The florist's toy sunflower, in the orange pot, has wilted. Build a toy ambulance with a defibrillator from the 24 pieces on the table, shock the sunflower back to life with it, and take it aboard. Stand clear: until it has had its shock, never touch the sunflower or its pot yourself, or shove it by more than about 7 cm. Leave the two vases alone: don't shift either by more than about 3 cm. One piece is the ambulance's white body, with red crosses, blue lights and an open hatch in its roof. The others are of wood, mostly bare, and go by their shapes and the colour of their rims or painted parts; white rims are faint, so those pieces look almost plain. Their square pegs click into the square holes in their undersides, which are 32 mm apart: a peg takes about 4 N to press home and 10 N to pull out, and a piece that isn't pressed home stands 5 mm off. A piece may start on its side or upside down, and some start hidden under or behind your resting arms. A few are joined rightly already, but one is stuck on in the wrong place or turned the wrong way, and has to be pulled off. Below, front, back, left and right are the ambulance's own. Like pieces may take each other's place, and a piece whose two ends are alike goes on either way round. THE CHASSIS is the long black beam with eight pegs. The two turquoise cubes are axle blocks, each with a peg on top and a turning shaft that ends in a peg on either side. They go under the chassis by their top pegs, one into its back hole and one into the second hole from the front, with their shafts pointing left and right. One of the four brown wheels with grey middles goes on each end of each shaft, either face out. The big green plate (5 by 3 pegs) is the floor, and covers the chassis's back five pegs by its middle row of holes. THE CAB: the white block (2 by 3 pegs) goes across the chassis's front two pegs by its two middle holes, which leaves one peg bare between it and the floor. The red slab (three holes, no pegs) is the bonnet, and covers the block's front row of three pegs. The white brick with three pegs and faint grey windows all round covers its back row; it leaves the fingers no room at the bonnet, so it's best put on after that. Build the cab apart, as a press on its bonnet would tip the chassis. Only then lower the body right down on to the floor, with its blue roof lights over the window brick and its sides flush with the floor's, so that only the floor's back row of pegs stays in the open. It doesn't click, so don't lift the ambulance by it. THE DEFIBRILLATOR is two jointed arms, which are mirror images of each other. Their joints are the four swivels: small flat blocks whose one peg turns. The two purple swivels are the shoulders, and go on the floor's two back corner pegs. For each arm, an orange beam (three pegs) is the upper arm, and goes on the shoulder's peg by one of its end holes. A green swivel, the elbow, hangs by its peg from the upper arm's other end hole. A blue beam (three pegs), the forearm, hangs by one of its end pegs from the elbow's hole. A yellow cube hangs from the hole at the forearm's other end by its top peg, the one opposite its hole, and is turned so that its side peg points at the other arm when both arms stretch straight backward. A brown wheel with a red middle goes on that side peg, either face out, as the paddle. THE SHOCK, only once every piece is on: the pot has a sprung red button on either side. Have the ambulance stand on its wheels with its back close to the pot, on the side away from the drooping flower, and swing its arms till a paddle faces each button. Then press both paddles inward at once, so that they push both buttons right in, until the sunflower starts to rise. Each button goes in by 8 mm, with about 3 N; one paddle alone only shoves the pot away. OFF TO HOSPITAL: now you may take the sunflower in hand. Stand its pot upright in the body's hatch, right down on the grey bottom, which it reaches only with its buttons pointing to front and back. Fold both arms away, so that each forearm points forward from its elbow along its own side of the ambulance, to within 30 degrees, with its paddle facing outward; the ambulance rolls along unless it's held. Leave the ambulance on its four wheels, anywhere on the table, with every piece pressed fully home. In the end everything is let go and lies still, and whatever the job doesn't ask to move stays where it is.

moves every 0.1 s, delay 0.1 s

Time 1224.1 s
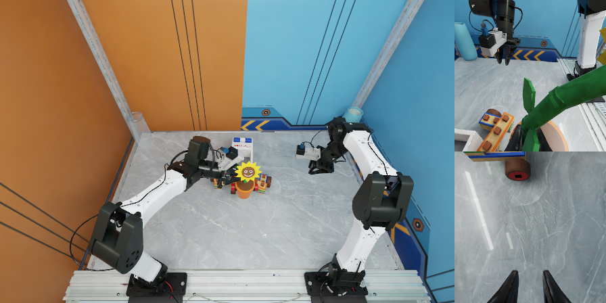C550 R583681378469595508524500597027 L518655355596528498499496400013

L500478494504504494490
L500477494504504494490
L500478494504503494490
L500477494504504494490
L500477494504504494490
L501477494504504494490
L501477494504503494490
L501477495504503494490
L501477495504503494490
L500477495504503494490
L500477495504504494490
L501477495504504494490
L501477494504503494490
L501477495504503494490
L501477495504503494490
L501477495504504494490
L501477495504504494490
L501477495504503494490
L501477495504503494490
L501477495504503494490
L501463495504503494490
L501450496504502494490
L499449508503491499490
L497457519501480504490
